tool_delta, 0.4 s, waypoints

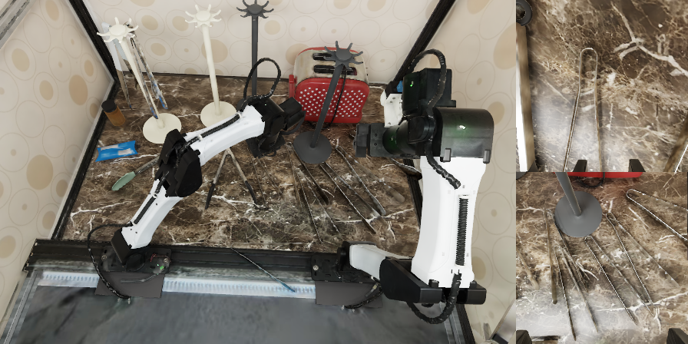R 278 523 358, 1 87 49, 100 0 -2, 91. L 31 771 499, -5 97 24, 89 -6 44, 26. Camera 862, 2 88 48, 100 -2 0

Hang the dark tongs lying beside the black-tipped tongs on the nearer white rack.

R500500500 L489488511508492498501
